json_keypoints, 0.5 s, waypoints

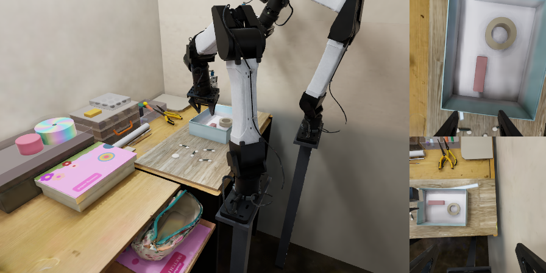R 282 -227 313, 44 9 -89, 17 -98 -1, 95. L 314 22 103, 8 -27 -96, -96 -29 0, 51. Camera -251 718 489, 55 -68 -48, -77 -63 0
{"right": {"points": [228.5, -237.5, 420.2, 271.8, -170.5, 313.9, 291.8, -283.3, 312.7]}, "left": {"points": [303.6, 54.5, 218.2, 279.9, 11.6, 103.0, 347.6, 32.4, 103.2]}}

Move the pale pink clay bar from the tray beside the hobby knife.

{"left": {"points": [314.5, 35.0, 198.9, 284.6, -5.8, 84.9, 351.6, 5.1, 83.7]}}
